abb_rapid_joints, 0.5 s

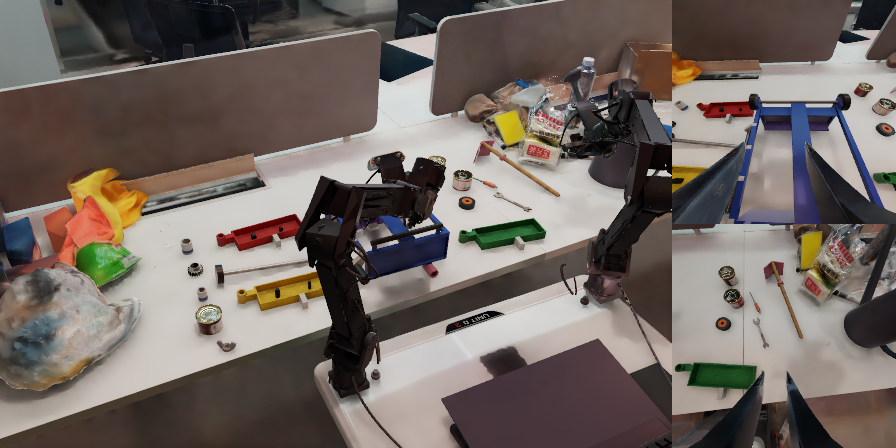R joints -34 59 58 -53 -20 -24, 256 -406 198, 62 -4 -79, -7 -100 -1, 22. L joints -57 74 47 -13 -50 -32, 296 100 185, 89 0 -46, 0 -100 0, 65. Camera -663 619 930, 73 -32 -60, -40 -92 0
T_ROB_R: MoveAbsJ [-33.7,58.7,58.0,-53.3,-19.7,-23.6], vmax, fine, tool0;
T_ROB_R: g_MoveTo 22.4;
T_ROB_L: MoveAbsJ [-56.7,74.3,47.2,-13.1,-49.6,-32.1], vmax, fine, tool0;
T_ROB_L: g_MoveTo 64.7;

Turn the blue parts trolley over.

T_ROB_R: MoveAbsJ [-32.7,54.2,61.8,-63.5,-17.0,-21.7], vmax, fine, tool0;
T_ROB_R: g_MoveTo 23.1;
T_ROB_L: MoveAbsJ [-56.6,82.1,52.2,-12.2,-47.4,-33.8], vmax, fine, tool0;
T_ROB_L: g_MoveTo 63.9;
